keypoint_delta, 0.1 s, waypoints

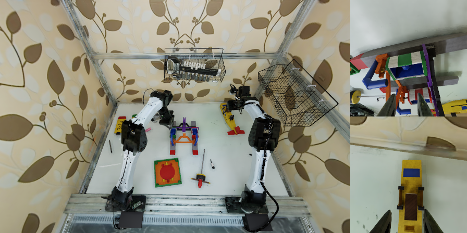R 377 752 715, -9 78 62, 99 2 12, 38. L -44 735 534, 27 96 -7, 26 0 96, 25. Camera 871, -2 77 64, 100 2 0

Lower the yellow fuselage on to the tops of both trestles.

R498504505499498505508497504 L500500501499499495501499504
